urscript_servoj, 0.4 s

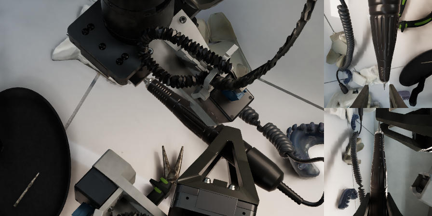R joints 80 105 23 64 65 -71, 206 -24 105, 96 23 -13, 14 -1 99, 22. L joints -44 104 82 -69 -1 61, 240 82 112, 0 1 -100, -97 26 0, 30. Camera -24 -77 753, 34 17 -93, 47 -88 1
servoj([1.3974, 1.8408, 0.3959, 1.1182, 1.1420, -1.2323]) # right
rq_move(194) # right
servoj([-0.7626, 1.8073, 1.4377, -1.2041, -0.0096, 1.0721]) # left
rq_move(173) # left

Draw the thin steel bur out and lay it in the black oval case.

rq_move(255) # right
servoj([-0.7636, 1.7855, 1.3976, -1.1811, 0.0213, 1.0322]) # left
rq_move(220) # left
